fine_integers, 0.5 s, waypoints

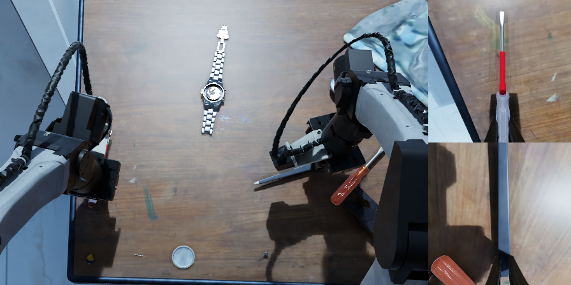R 314 -229 21, -6 10 -99, 95 31 -2, 12. L 273 163 21, 17 -3 -99, -17 -99 0, 13. Camera 7 -1 868, 38 -4 -93, -1 -100 4
31418,-22926,2111,-17871,-24499,-767,1160,27269,16320,2078,31029,-2694,2637,1288

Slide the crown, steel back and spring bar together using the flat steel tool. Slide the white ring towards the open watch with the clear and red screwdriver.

31476,-22855,3777,-17725,-24345,-1205,0,32879,20334,3956,31065,-3081,1902,0
